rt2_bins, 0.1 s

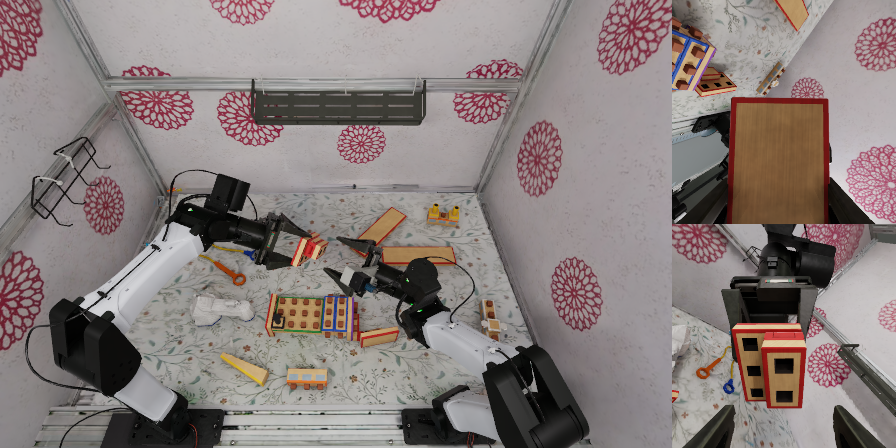R 282 -57 280, 42 90 13, 59 -38 72, 72. L 298 20 284, -2 -89 -46, 59 -38 72, 63. Camera -130 -65 890, 63 1 -77, 0 -100 -1

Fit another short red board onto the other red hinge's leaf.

0 129 130 128 128 128 128 56 128 128 128 128 128 128 194
